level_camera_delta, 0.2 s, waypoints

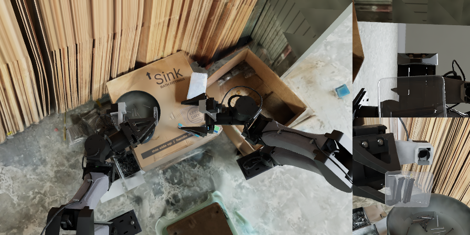R 27 849 228, -100 5 2, 2 1 100, 79. L -77 850 205, 85 4 53, 2 -100 5, 36. Camera 1243, 0 97 25, 100 0 0

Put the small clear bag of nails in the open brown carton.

R499490495501497504499 L502490497504502499464
